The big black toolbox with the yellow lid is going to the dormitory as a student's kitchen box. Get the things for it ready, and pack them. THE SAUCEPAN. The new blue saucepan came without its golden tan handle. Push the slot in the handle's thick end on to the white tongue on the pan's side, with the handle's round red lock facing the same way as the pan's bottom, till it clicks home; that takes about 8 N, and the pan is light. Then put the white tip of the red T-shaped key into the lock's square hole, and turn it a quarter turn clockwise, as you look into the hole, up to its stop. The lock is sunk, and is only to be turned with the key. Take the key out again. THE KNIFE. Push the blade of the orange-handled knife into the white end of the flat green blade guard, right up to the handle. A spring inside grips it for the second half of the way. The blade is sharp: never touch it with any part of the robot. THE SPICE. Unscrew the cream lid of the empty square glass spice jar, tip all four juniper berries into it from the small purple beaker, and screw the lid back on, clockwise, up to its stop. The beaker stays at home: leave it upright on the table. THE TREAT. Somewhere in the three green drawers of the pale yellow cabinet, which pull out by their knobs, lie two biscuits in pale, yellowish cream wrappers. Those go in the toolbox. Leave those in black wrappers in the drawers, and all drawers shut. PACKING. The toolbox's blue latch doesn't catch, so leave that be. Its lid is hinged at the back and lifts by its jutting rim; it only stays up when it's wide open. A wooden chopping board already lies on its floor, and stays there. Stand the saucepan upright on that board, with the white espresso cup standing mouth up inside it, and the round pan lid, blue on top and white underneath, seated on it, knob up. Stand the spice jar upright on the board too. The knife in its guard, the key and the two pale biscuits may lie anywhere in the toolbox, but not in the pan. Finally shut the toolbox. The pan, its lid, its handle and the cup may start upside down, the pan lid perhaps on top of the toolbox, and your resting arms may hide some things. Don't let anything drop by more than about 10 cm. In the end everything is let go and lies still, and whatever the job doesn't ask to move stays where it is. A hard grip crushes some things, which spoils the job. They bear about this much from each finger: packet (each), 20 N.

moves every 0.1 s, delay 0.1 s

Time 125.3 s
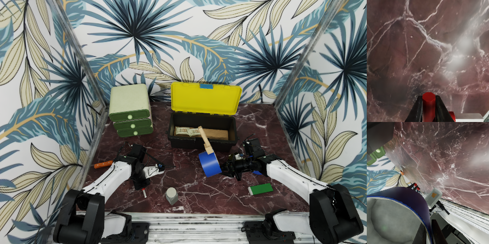C552 R541699339417556502544568441005 L460719333514599507541501409014

L502492503
L502492504
L502493504
L501496502
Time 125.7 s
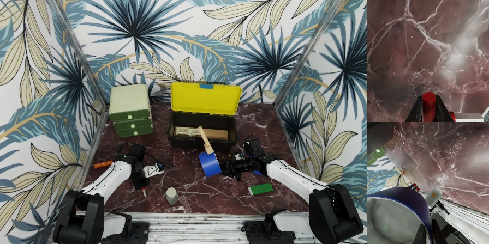C552 R541699339417556502544568441005 L460718333514599508541501409014

hold
hold
hold
hold
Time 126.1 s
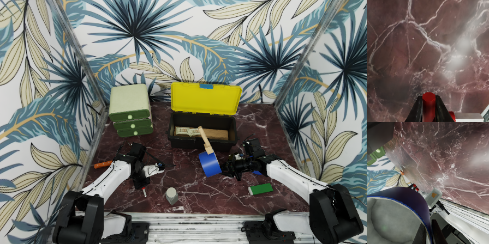C552 R541699339417556502544568441005 L461717333514599508541501409014

hold
L502496503501496499490
L505492505501493499490
L509486510502486498490
L512482512503481498490
L513479514503476498490
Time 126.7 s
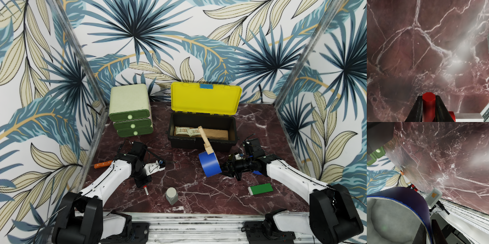C552 R541699339417556502544568441005 L463715335515598511547502412014

L512477514503473498490
L510477516502471498490
L508477517502469499490
L507478517503469499490
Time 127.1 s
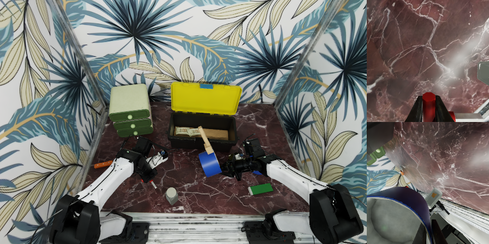C552 R541699339417556502544568441005 L468707340517597517566502425014

L508479518503468500490
L507480518503468500490
L506480519503468500490
L506481519503468501490
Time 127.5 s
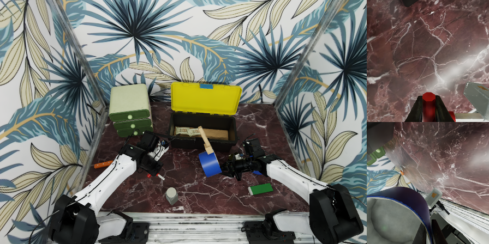C552 R541699339417556502544568441005 L474698344515596525583501445014

L505481519502467501490
L505484519503468501490
L503487519503469501490
L500501516503474502490
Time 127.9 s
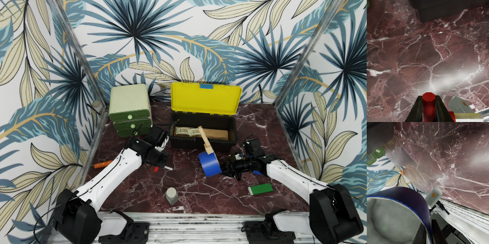C552 R541699339417556502544568441005 L478690349511595530595499469014

L498512514502479503490
L495528511502485503490
L495539511503490503490
L495548509503494503490
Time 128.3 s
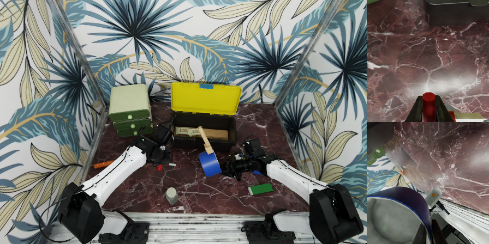C552 R541699339417556502544568441005 L479693351506595531599498486014

L497550511504496503490
L499548514505497502490
L499546515506497502490
L499544515507497502490
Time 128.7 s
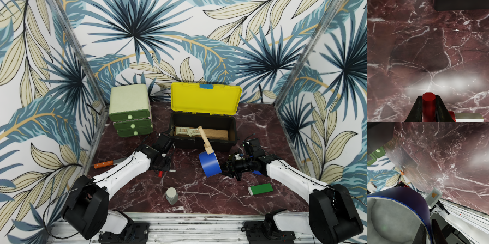C552 R541699339417556502544568441005 L479708349504596528599499489014

L498542514507497502490
L498535514507498502490
L498530513507498502490
L497521513507498502490
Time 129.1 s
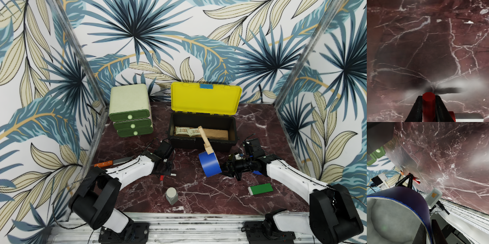C552 R541699339417556502544568441005 L479720350504596529599499489014

L496516511506498502490
L495511509505498503490
L494509507504498503490
L492509505503498504490
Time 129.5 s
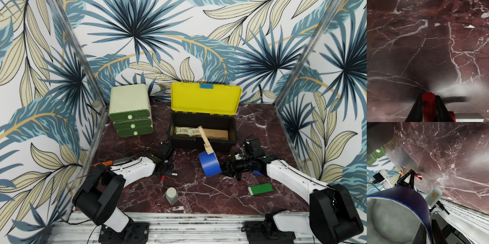C552 R541699339417556502544568441005 L480723352506595532599498489014

L491509503502498504490
L491510502502498505490
L491510502501498505490
L492508502501498504522
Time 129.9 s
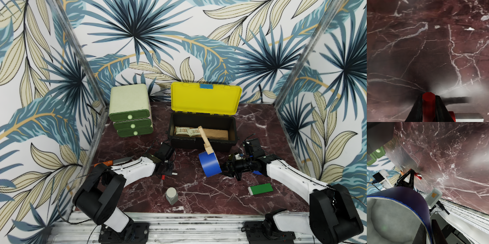C552 R541699339417556502544568441005 L480724352505594533599499490014

L495503502502499502522
L496503501501499502517
L498501500
hold
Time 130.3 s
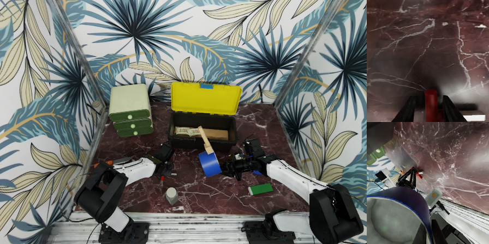C552 R541699339417556502544568441005 L478725352502594534600502491035

hold
L501492501
L501486500
L501472500
L502458501
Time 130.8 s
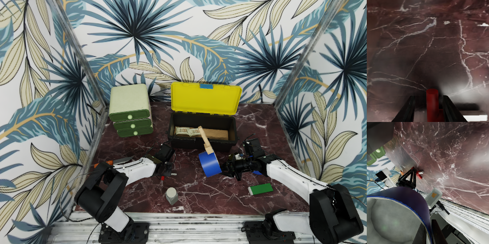C552 R541699339417556502544568441005 L478725352501594533600503491035

L502443501
L500437498
L497438493
L494440490496500502500
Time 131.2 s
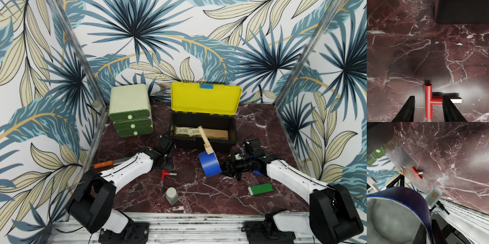C552 R541699339417556502544568441005 L480708356503593537600501491035

L492448487496503502540
L492455486496505501540
L490472485498511500534
L493484486499517498515
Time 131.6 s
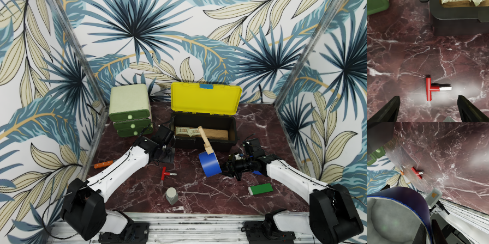C552 R541699339417556502544568441005 L479693355503593538599501489077

L493497488500522496508
L495506488501526495500
L499511491503530493500
L503508495505532491500
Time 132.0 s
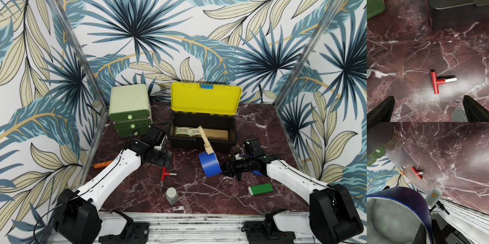C552 R541699339417556502544568441005 L475693352510593536596500473088

L506505498507533490500
L507504499508533490500
L508504498509534489500
L507504497509534489500
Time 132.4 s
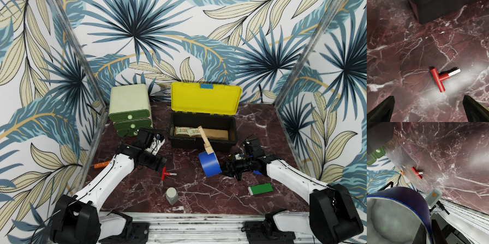C552 R541699339417556502544568441005 L472699351523592533587496450088

L508503497509534489500
L508503497510534489500
L508505496509534489500
L507508494508534489500
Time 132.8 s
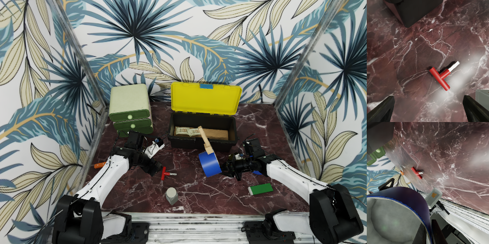C552 R541699339417556502544568441005 L470702351537588529570494429088

L507508493508534488500
L507507493508534488500
L507507492508534488500
L506506491507534488500
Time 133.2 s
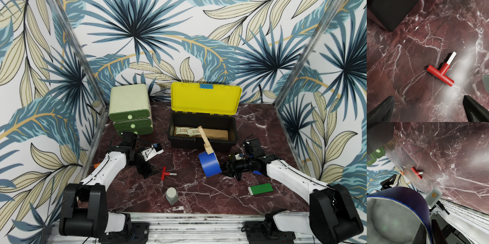C552 R541699339417556502544568441005 L469708350549585520547494412088

L506503491507532487500
L505499493507530487500
L507495493507524488500
L507493493505521488500
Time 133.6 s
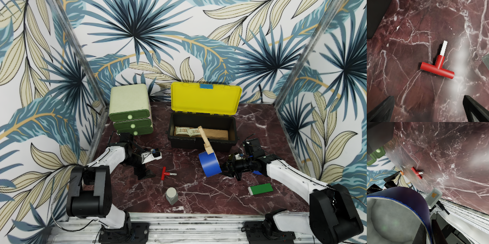C552 R541699339417556502544568441005 L468713349558581509521495402088

L507493492504519489500
L505494493503518489500
L506493493502514489500
L506493492501513489500
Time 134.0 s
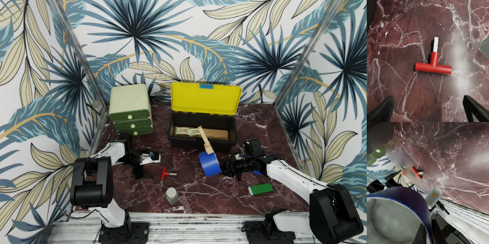C552 R541699339417556502544568441005 L467716349561579501503499400088

L506493492501513489500
L506491493500509490500
L506489494499506491500
L507487494499503491500
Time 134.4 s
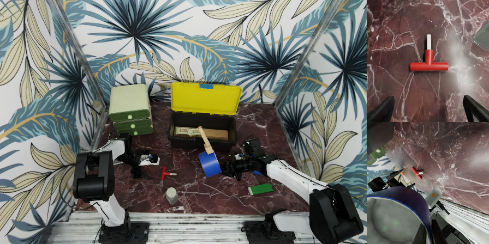C552 R541699339417556502544568441005 L466717348563578496492501400088

L508487495498501492500
L508488495497500492500
L508488495497500492500
L507489496497500493500
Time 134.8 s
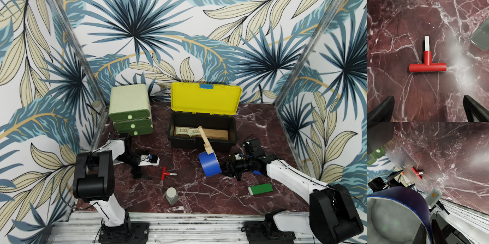C552 R541699339417556502544568441005 L467716347564576495490502401088

L505492497498499494500
L503496498498499496500
L502498498
L501500499
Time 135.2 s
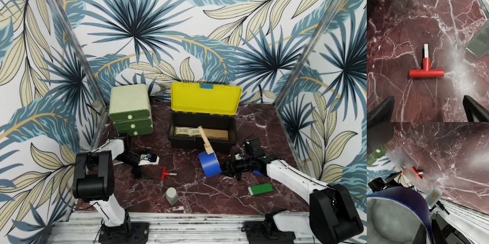C552 R541699339417556502544568441005 L468714347569573494491501400088

hold
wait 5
L503506501
L508510501
L514518501501499501500
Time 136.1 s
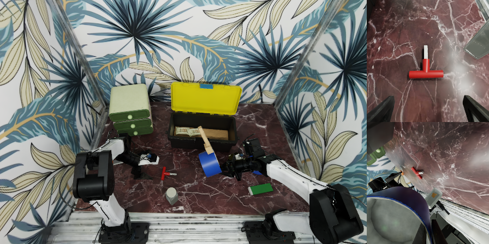C552 R541699339417556502544568441005 L468714347569572494491500400088

L520523500
L523526500
L523526504502498501500
L520522506503497501500
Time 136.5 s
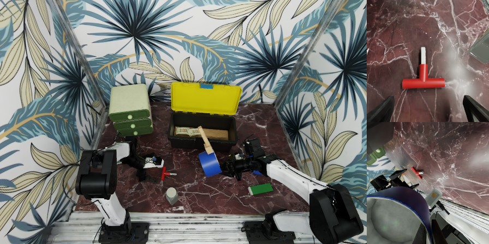C552 R541699339417556502544568441005 L474720345568573492490499400088

L517518507503497501500
L512513508503497500500
L509510507503498500500
L505506504
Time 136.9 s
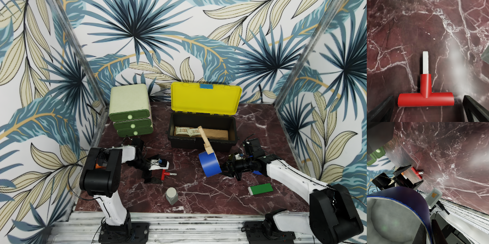C552 R541699339417556502544568441005 L479725346568573494492500400088

L504504502
L503503500
L503503500
L503503499
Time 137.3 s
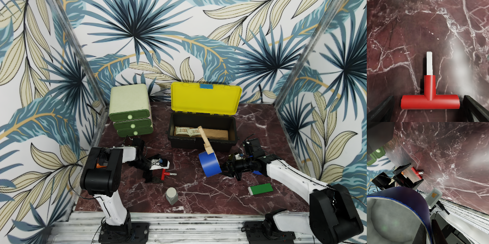C552 R541699339417556502544568441005 L479726347568573496493501400088

L502503499
L501503499501500501475
L500503500501500502475
L499503500501500502486
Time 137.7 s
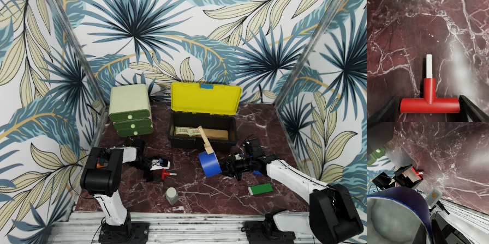C552 R541699339417556502544568441005 L480726347570572496493501400072

L498503501
L498503500
L498503501
L497503501501500503460
L497503500
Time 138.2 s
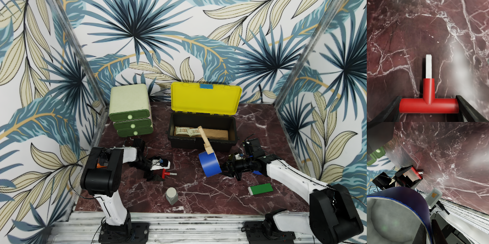C552 R541699339417556502544568441005 L481726347570571496493501400067

L497503500
L497503500
L497503501
L497498500
L497494500
L497486500
L497478500
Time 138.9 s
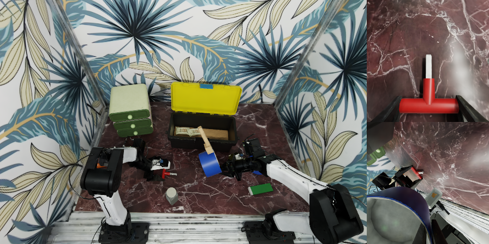C552 R541699339417556502544568441005 L480726347569572496493501400067

L498473500
L499472502
L499478503
L499484502
